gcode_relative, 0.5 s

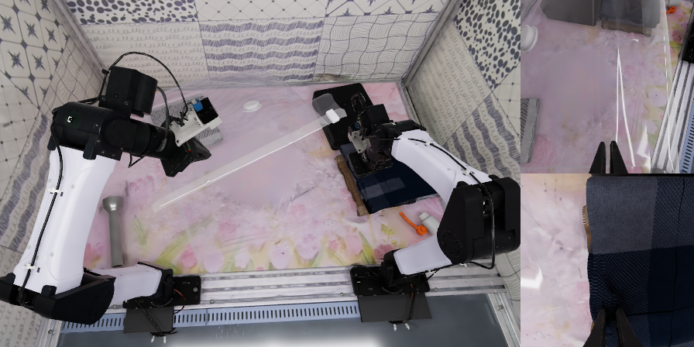R 299 -268 93, 20 -4 -98, 21 -97 8, 9. L 225 148 332, 24 -60 -76, -92 -39 1, 3. Camera -106 44 842, 48 -2 -88, -5 -100 -1

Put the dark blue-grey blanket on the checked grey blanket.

T1 G91 G1 X-8.6 Y3.7 Z20.4 A2.6 B0.7 C1.5 S43.7
T2 G91 G1 X0.0 Y0.0 Z0.0 A0.0 B0.0 C0.0 S0.0
